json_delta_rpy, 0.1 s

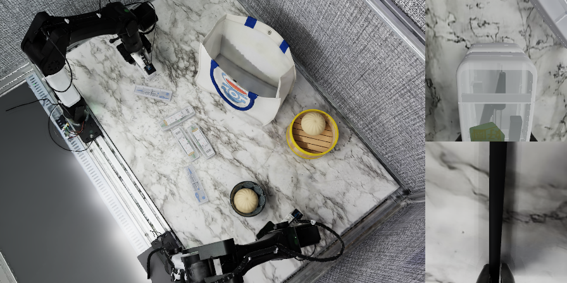R 285 -424 13, -1 1 -100, 17 -98 -1, 6. L 291 347 53, -1 -1 -100, -100 0 1, 43. Camera 146 -298 1167, 15 21 -97, 81 -59 0

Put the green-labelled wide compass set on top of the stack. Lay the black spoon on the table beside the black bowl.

{"right": {"position": {"x": 0.1, "y": 0.4, "z": 0.1}, "rotation": {"roll": 0.2, "pitch": 0.0, "yaw": 0.0}, "grip": 0.31}, "left": {"grip": 0.68}}
